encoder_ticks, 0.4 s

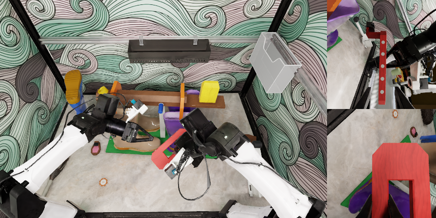R joints 42 71 84 -75 -11 -95, 176 -97 275, 22 46 -86, 58 64 50, 21. L joints -31 83 77 -39 67 -16, 218 1 318, -21 -94 -27, -57 -11 82, 35. Camera -127 -56 888, 64 1 -77, 0 -100 -1
2527,2854,3008,1191,1922,965,21,1700,2990,2925,1606,2807,1866,35

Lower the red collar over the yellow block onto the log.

2529,2859,3007,1191,1907,963,0,1700,2990,2925,1606,2807,1866,34
